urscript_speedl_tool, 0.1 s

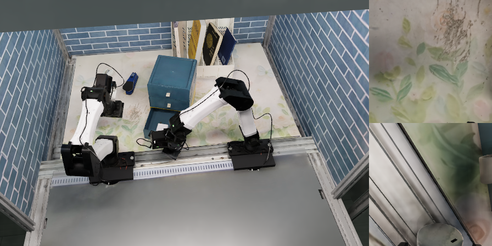R -54 1117 709, -14 95 28, 43 -20 88, 51. L -305 996 824, 3 90 43, 100 0 -8, 59. Camera 1150, 0 79 61, 100 0 0

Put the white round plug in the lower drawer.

speedl(in_tool([0.003, -0.003, 0.002, 0.00, 0.00, 0.00]), a=5) # right
rq_move(136) # right
speedl(in_tool([0.000, 0.000, 0.000, 0.00, 0.00, 0.00]), a=5) # left
rq_move(93) # left
